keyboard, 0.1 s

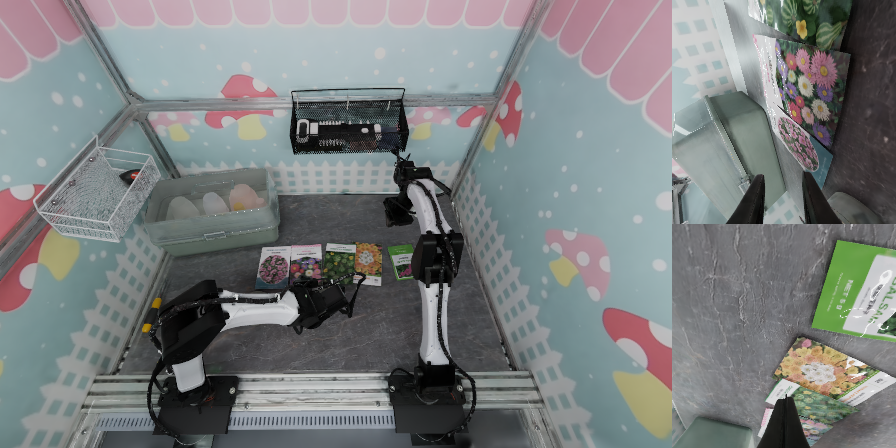R 191 764 608, -19 98 10, 27 15 -95, 0. L -103 799 402, -25 54 81, -3 83 -56, 27. Camera 889, 0 78 62, 100 0 0

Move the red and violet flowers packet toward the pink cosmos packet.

L> f1
